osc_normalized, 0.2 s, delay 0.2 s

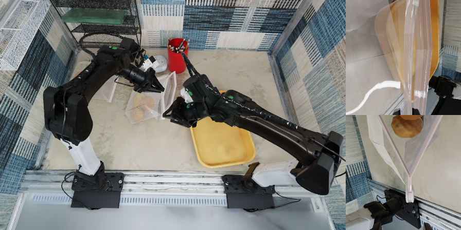R 195 22 225, 13 69 -72, -16 -70 -70, 37. L 328 63 204, -10 -78 -61, -11 -60 79, 8. Camera -108 20 832, 46 -1 -89, 1 -100 2

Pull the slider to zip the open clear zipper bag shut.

[-0.015, 0.004, 0.011, 0.007, -0.003, 0.007, 0.37, 0.001, -0.001, 0.004, 0.000, 0.000, 0.000, 1.00]
